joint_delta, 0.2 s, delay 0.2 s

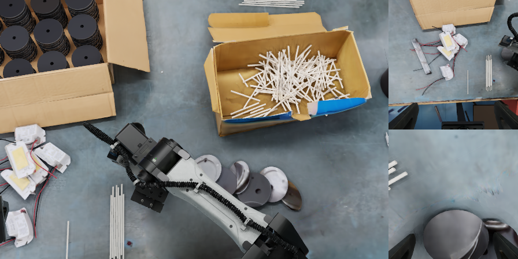R joints 46 153 142 -70 2 -17, 378 80 21, 13 8 -99, 89 -45 8, 94. L joints 13 77 97 -85 6 12, 268 355 311, 44 -1 -90, 1 -100 2, 94. Camera 119 14 1071, 33 -1 -94, -4 -100 0

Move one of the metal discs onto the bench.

R501490487509501501460
